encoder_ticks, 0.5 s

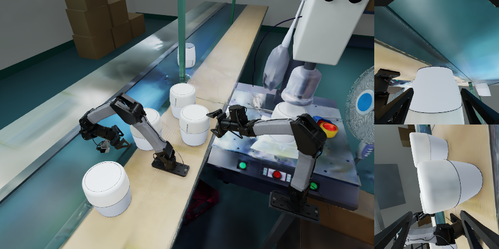R joints 63 99 65 12 -5 87, 222 163 191, 34 85 -39, -15 -37 -92, 92. L joints 100 119 89 -88 29 -36, 25 603 79, 53 -34 -77, 58 81 4, 92. Camera -615 -27 910, 70 28 -65, 36 -93 0
2761,3176,2783,2185,1993,3037,92,3185,3407,3064,1043,2372,1642,92

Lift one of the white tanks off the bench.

2761,3176,2783,2185,1993,3037,92,3185,3406,3061,1006,2376,1637,92
